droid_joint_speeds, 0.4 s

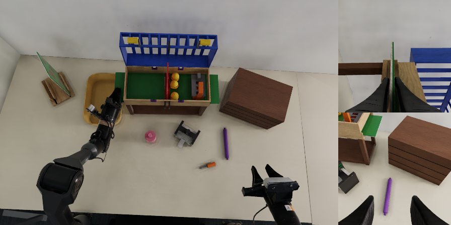R joints -47 45 -40 51 62 -69, 236 -319 274, 81 13 -57, 16 -99 -1, 39. L joints -13 122 -51 0 -65 -88, 516 188 162, 98 -21 0, -1 -2 100, 4. Camera 195 -3 1002, 28 -2 -96, 5 -100 3

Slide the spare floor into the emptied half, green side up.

[0.00, 0.00, 0.00, 0.00, 0.00, 0.00, 0.59, 0.01, 0.00, 0.00, 0.01, 0.00, 0.00, 1.00]
